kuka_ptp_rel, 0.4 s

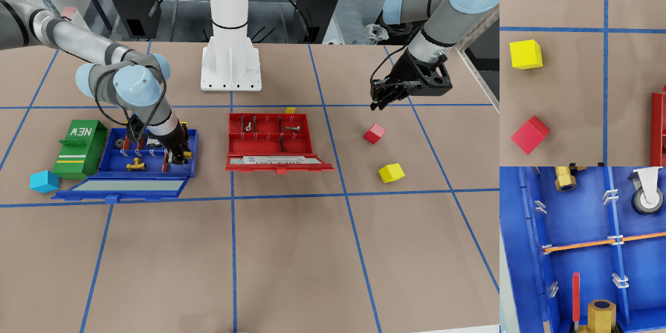R joints 37 -57 93 -82 116 164, 471 -157 78, 1 9 -100, -99 16 1, 37. L joints -52 -89 -127 -88 -123 -49, 386 448 218, 0 0 -100, -1 -100 0, 24. Camera 803 7 704, -41 7 -91, 5 100 5

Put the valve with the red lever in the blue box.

R: PTP_REL {A1 -0.10, A2 0.21, A3 -0.08, A4 -0.11, A5 -0.07, A6 0.07}
R: GRIP(0.4)
L: GRIP(23.5)
